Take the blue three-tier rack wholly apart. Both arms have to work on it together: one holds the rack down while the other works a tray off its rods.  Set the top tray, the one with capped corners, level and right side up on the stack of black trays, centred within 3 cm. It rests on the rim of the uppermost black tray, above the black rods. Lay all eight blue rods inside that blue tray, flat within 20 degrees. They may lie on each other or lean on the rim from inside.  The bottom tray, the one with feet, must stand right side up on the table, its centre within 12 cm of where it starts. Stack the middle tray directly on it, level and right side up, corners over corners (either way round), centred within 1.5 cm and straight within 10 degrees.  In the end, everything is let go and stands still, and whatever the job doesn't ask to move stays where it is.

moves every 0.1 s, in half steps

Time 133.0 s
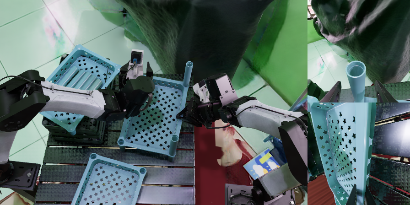C562 R523735361430570516568572486011 L490713400508522597599504491054

R549576442467504469490 L501466516510494486500
R549576442467504469490 L501462510510494484500
R549576442467504469490 L501462510508494485500
R549576442467504469490 L499462509508494485500
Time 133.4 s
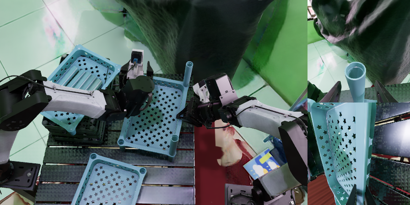C562 R523735361430570516568572486011 L490713400508521598600504491054

R549576442467504471490 L501464508508494487500
R549576442467504471490 L501466508506496487500
R549576442467504469490 L501470508505496490500
R549576442467504469490 L502476506504498492500
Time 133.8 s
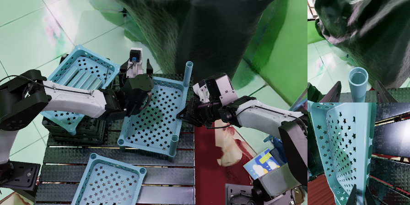C562 R523735361430570516568572486011 L490710401506518598600500493054

R549576442467504469490 L503480503503500495500
R549576442467504469490 L502488499
R549576442467504469490 L502492499
R549576442467504471490 L502492499
R549576442467504469490 L502492499
R549576442467504469490 L502492499
R549576442467504469490 L499494498
R549576442467504469490 L499494498
R549576442467504469490 L499494498
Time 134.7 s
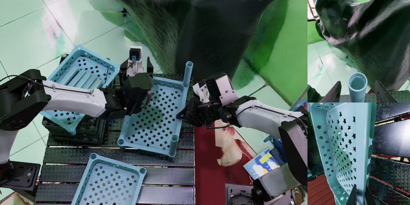C562 R523735361430570516568572486011 L490709402506517598600499494054

R549576442467504471490 L499496498
R549576442467504469490
R549576442467504469490
R549576442467504469490
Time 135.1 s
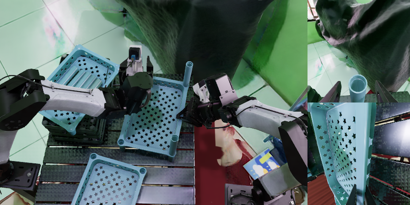C562 R523735361430570516568572486011 L490708402507517598600498494054

R549576442469504470490 L500504500
R549576442467504469490 L500504500
R549576442467504469490 L500504500
R549576442467504469490 L500504500
R549576442467504469490 L496504501500500500460
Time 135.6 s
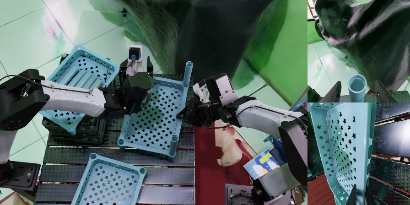C562 R523735361430570516568572486011 L490708402507517598600498493054

R549576442467504469490 L495504504500500500460
R549576442467504469490 L494504502500500500465
R549576442469504468490 L494504502500500500480
R549576442467504469490 L496504501500498500481
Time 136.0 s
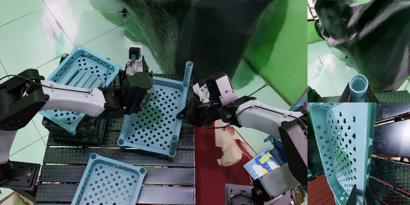C562 R523735361430570516568572486011 L490708402507517598600499493020

R549576442467504469490 L496504501500498500481
R549576442467504469490 L497476503503498491490
R549576442469504468490 L497450505507496483490
R549576442469504468490 L497428505511494475490
R549576442467504469490 L498408507515494468490
R549576442467504469490 L496390508518492463490
R549576442467504469490 L496372508520490458490
R549576442467504469490 L496374508520492458490
R551578442467504469490 L496378508518492458490
R551580442466506467490 L498384507518492458490
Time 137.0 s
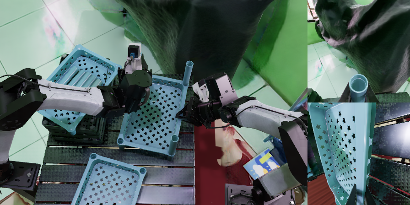C562 R522734361429569516567573488011 L490706402507516598600498493020

R552580439466506467490 L499390504518492458490
R554582439466506467490 L499392504518492458490
R554582439464506467490 L499392504517492461490
R554582439464506465490 L502398506517492461490
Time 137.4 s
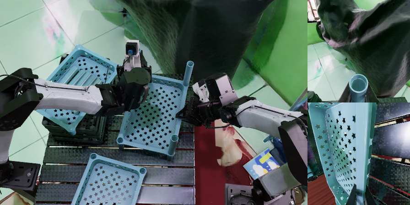C562 R522734361429569516568573486011 L489696402506511599599489495020

R552580439466504467490 L503420503513496469490
R551576442469504468490 L502506499
R551576442469504468490 L511584501490502522490
R551576442469504468490 L516606503487504531490
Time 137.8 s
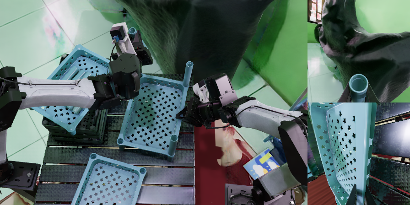C562 R523735361429569516568572486011 L488681403504502600595470496020

R551576442469504468490 L515596501488504529490
R551576442469504468490 L511564501490504522490
R551576442469504468490 L506526500495504510490
R551576442469504468490 L504500499
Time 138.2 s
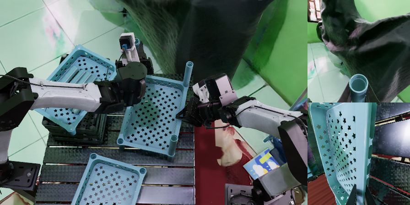C562 R523735361429569516568572486011 L489692403505508600598481497020

R551576442469504468490 L504492499
R551576442469504468490 L502492499
R551576442469504468490 L502490499
R551576442469504468490 L500490500
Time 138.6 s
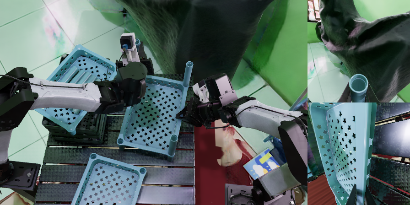C562 R523735361429569516568572486011 L490693403506508600598482496020

R551576442469504468490 L500490500
R551576442469504468490 L499490498
R551576442469504468490 L499490498
R551576442469504468490 L500492500
R551576442469504468490 L500492500
R551576442469504468490 L500490500
R551576442469504468490 L487478494489504504490
R551576442469504468490 L474466490473510509490
R551576442469504468490 L462452487463514514490
R551576442469504468490 L454444487458514513490
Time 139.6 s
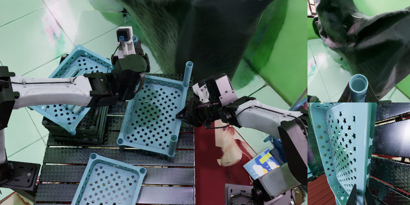C562 R522735361429569516568572486011 L487686401511518598598483493020

R551576444469504468490 L450470487452514520490
R553576441469504468490 L449506485448516527490
R551576442469504468490 L447536479444518535490
R553576441469504468490 L444544476444518535490
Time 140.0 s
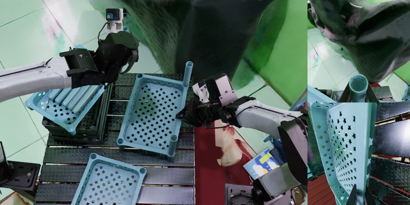C562 R522735361429569516568572486011 L481680400516540591599488488020

R553576441469504468490 L441544473443518533490
R553576441469504468490 L438540470446518528490
R553576441469504468490 L435542468447518525490
R551576442469504468490 L435546466447518525490
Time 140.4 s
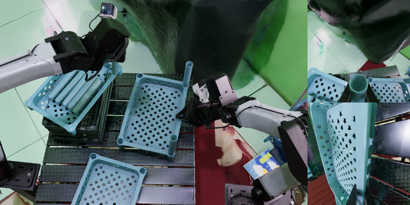C562 R522735361429569516568572486011 L473685398516563576598496483020

R553576441469504468490 L439546467448520523490
R553576441469504468490 L441546466448520523490
R553576441469504468490 L440546464449522525490
R553576441469504468490 L440544464449522525490
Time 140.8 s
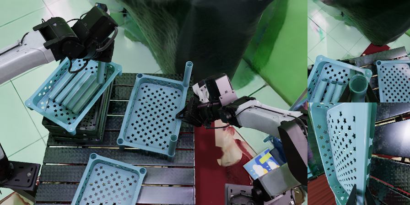C562 R522735361429569516568572486011 L464690395515580558597500476020

R553576441469504468490 L442548464449522525490
R553576441469504468490 L442554464447522525490
R553576441469504468490 L445564465446524528490
R553576441469504468490 L445568465444524528490
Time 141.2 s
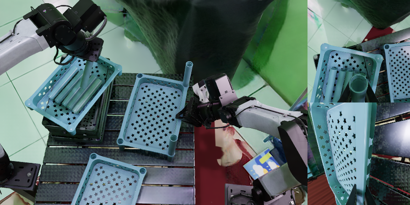C562 R522735361429569516568572486011 L456693392512592538595501468020

R553576441469504468490 L444566463444524528490
R553576441469504468490 L442562462443524527490
R553576441469504468490 L446564463443524527490
R553576441469504468490 L449566464445522524490
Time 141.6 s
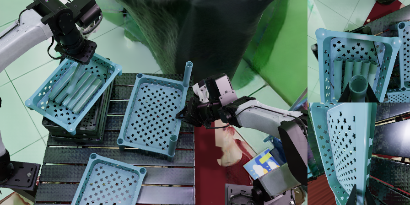C562 R522735361429569516568572486011 L448701389504599514591502459020

R553576441469504468490 L462556468458518520490
R553576441469504468490 L474554472465514515490
R553576441469504468490 L484548478473512513490
R553576441469504468490 L486552483475510512490
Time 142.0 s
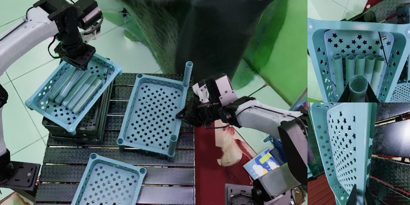C562 R522735361429569516568572486011 L446705388501600504589501454020

R553576441469504468490 L485554486477508514490
R553576441469504468490 L485550486479506513490
R553576441469504468490 L485546486478504511490
R553576441469504468490 L486546488480504511490
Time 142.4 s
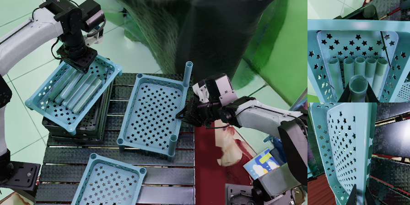C562 R522735361429569516568572486011 L446710388498600498587501452020

R553576441469504468490 L484546488480504511490
R553576441469504468490 L483546487481504512490
R553576441469504468490 L486540488483504512490
R553576441469504468490 L486534488484502509490
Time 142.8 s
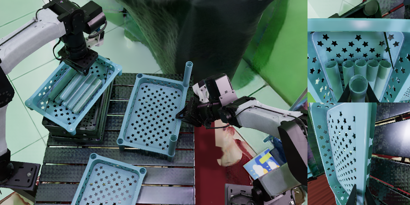C562 R522735361429569516568572486011 L446712387497600495587500451020

R553576441469504468490 L486530488484502509490
R553576441469504468490 L486526488486502509490
R553576441469504468490 L486526488486502509490
R553576441469504468490 L486526488486502509490
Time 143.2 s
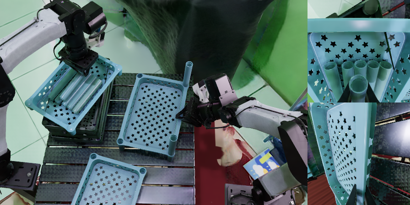C562 R522735361429569516568572486011 L446713387496600494587500450020

R553576441469504468490 L486524488488500508490
R553576441469504468490 L488516489492500507490
R553576441469504468490 L493506492495500504490
R553576441469504468490 L497500497
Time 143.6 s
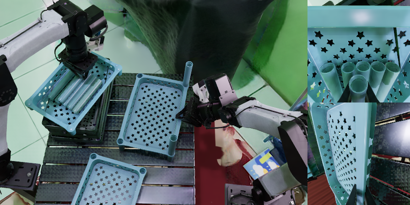C562 R522735361429569516568572486011 L444716386493599489587500450020

R553576441469504468490 L499500498
R553576441469504468490
R553576441469504468490
R553576441469504468490
R553576441469504468490 L503496501500500500514
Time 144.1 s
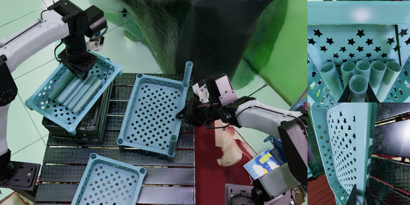C562 R522735361429569516568572486011 L444716386493599489587500450020

R553576441469504468490 L503494501500500500510
R553576441469504468490 L504452501514500491508
R553576441469504468490 L508412499529500485500
R553576441469504468490 L530404482537506471500
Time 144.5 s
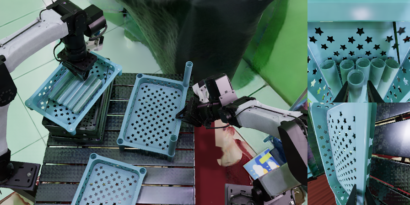C562 R522735361429569516568572486011 L444713385495599491586500450030

R553576441469504468490 L550406465542514459500
R553576441469504468490 L570432448540520456505
R553576441469504468490 L584460448536522455505
R553576441469504468490 L573478472526514464500
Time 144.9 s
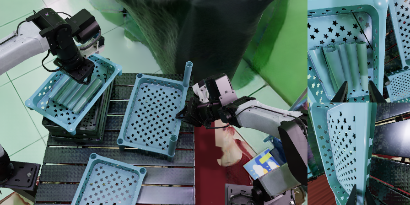C562 R522735361429569516568572486011 L450705375510599505580495440034

R553576441469504468490 L579480477527512460500
R553576441469504468490 L584474473530514455500
R553576441469504468490 L568470476527510460500
R553576441469504468490 L581456470530514455505
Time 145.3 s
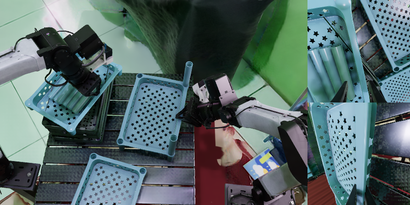C562 R522735361429569516568572486011 L458707368523597511574490433035

R553576441469504468490 L587456470532514450505
R553576441469504468490 L572464475526512458500
R553576441469504468490 L579462471528514455500
R553576441469504468490 L588458472530514450500
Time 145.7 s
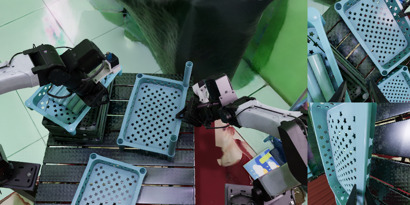C562 R522735361429569516568572486011 L466708362537592516566486426038

R553576443469504468490 L572462477526512456500
R553576441469504468490 L581458470529514453506
R553576441469504468490 L587454470531514446506
R553576441469504468490 L573456479527510454500
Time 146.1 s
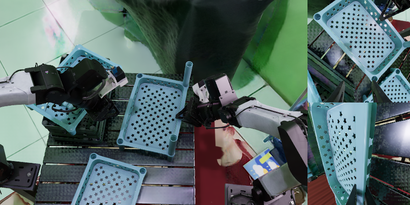C562 R522735361429569516568572486011 L474711354550585518556484419044

R553576443469504468490 L581454472528512449500
R553576441469504468490 L590450471530512444500
R553576441469504468490 L573452479526510450500
R553576443469504468490 L581450470527512447506
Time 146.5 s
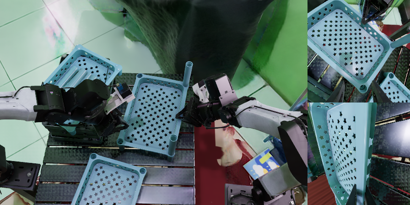C562 R522735361429569516568572486011 L482714347562576519547484413045

R553576441469504468490 L587444470529514440506
R553576441469504468490 L574446476527510447500
R553576441469504468490 L579448466527514445500
R553576443469504468490 L590446465530514442500
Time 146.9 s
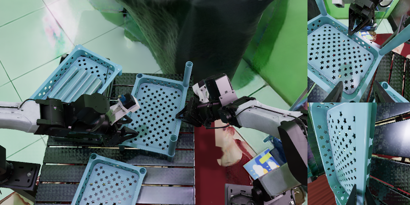C562 R522735361429569516568572486011 L490715341575563520537485408049

R553576443469504468490 L576454469526512450500
R553576441469504468490 L576458463526514450505
R553576443469504468490 L580450462528516443505
R553576441469504468490 L570444469523512447500
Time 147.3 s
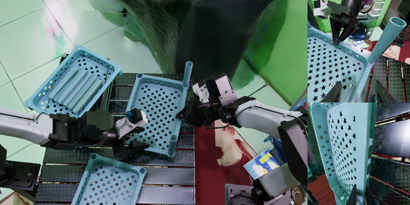C562 R522735361429569516568572486011 L498719335584551518527489404053

R553576443469504468490 L576448467523514447500
R553576441469504468490 L578438475522514445500
R553576441469504468490 L576436476523512447500
R553576441469504468490 L570436482518512452500
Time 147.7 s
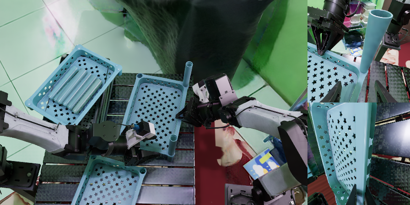C562 R522735361429569516568572486011 L507724331590540515519494402053

R553576441469504468490 L563424488517510455500
R553576443469504468490 L563416494513508456500
R553576441469504468490 L557418494512508458500
R553576441469504468490 L547424496509506463500
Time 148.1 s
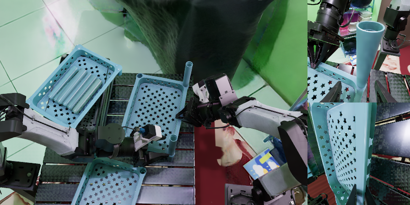C562 R522735361429569516568572486011 L513722331594532514516497401053

R553576441469504468490 L540432494509506468500
R553576443469504468490 L538434494507506468500
R553576441469504468490 L538436494507506470500
R553576441469504468490 L536438495507506470500
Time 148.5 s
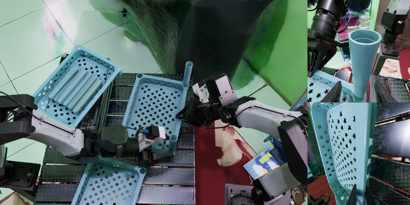C562 R522735361429569516568572486011 L517722330595528513514499401053

R553576441469504468490 L530440497506504473500
R553576441469504468490 L524438496504504473500
R553576443469504468490 L518438498505502475500
R553576443469504468490 L516438499505502475500
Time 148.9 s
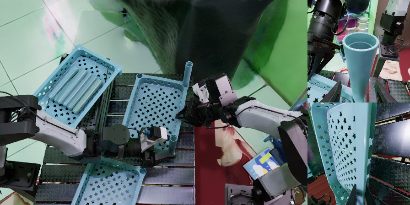C562 R522735361429569516568572486011 L518722330596526512512499401053

R553576441469504468490 L516440499503502478500
R553576441469504468490 L516442499503500478500
R553576441469504468490 L513448500502500480500
R553576443469504468490 L508458499503500484500
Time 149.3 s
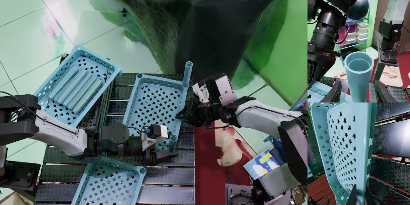C562 R522735361429569516567572486011 L520717330597520512512500401053

R553576441469504468490 L504474499501500489500
R553576441469504468490 L502482499500500494500
R553576441468504466490 L502488499
R553576443469504468490 L499494498
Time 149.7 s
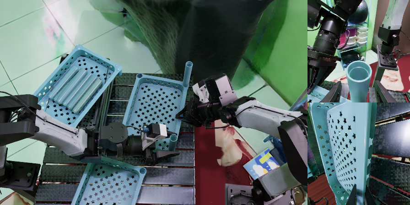C562 R522735361429569516567572486011 L520715330598516512512500401053

R553576443469504468490
R553576443469504468490
R553576441469504468490
R553576441469504468490 L498498501500500500460
R553576443469504468490 L497498503500500500460
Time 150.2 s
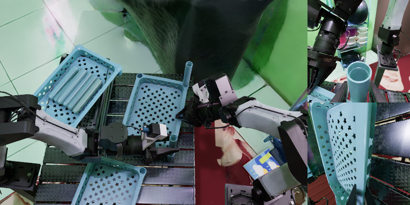C562 R522735361429569516567572486011 L520715330598516512512500401027

R553576443469504468490 L496498501500500500466
R553576443469504468490 L496498501500500500481
R553576441469504468490 L496498501500500500482
R553576443469504468490 L496498501500500500482
R553576443469504468490 L503460501500500487490
R553576443469504468490 L507422502503500476490
R553576443469504468490 L509390503504500465490
R553576443469504468490 L509358503505500456490
R553576443468504466490 L509332503506500448490
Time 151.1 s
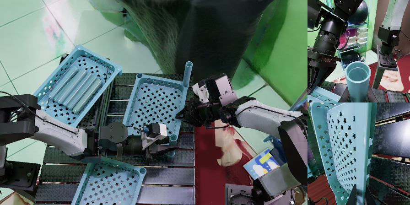C562 R522735361429569516567572486011 L520715330598516512512500401019

R553576443469504468490 L509334503506500448490
R553576443469504468490 L509336503507500449490
R553576443469504468490 L509338503507500449490
R553576441468504466490 L507338502507500449490
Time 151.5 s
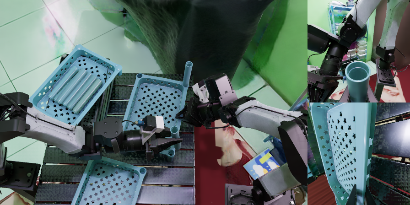C562 R522735361429569516567572486011 L522697330599498512512499401019

R553576441468504466490 L501414502504500472490
R553576443469504468490 L501470502503500489490
R553576443469504468490 L501492502
R553576443468504466490 L501496502
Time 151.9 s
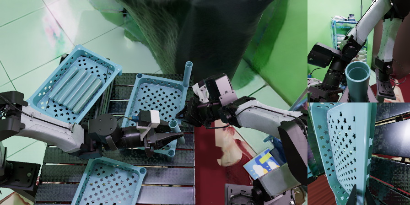C562 R522735361429569516568572486011 L522690330599490512512499401019

R553576441468504466490 L503496501
R553576441469504468490
R553576443469504468490
R553576443469504468490
R553576441468504466490
R553576441468504466490
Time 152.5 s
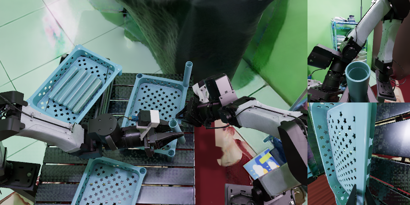C562 R522735361429569516568572486011 L522689330599489511512500401019

R553576443469504468490
R553576443469504468490 L501504502
R553576441468504466490 L501506502
R553576443469504468490 L501506502
R553576443469504468490 L501506502
R553576443469504468490 L501506502
R553576443469504468490 L476506518492494513490
R553576441469504468490 L450508533483490524490
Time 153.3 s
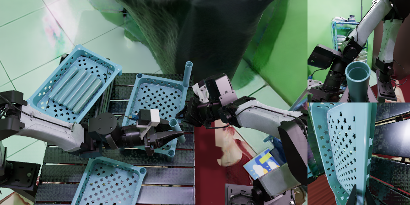C562 R522735361429569516568572486011 L521690332599491512512499401019

R553576443468504466490 L449508531483490524490
R553576443468504466490 L434504538478488530490
R553576441469504468490 L431522539474486538490
R553576443469504468490 L441542532477488539490
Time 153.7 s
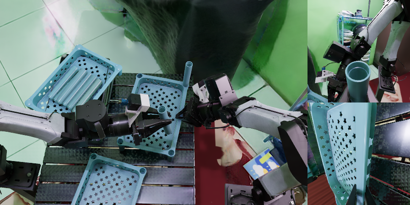C562 R522735361429569516568572486011 L513685337599499517517494402019

R553576441468504466490 L436546535474486542490
R553576441469504468490 L430554537471486547490
R553576443469504468490 L439554532475488541490
R553576443468504466490 L431542535473486540490
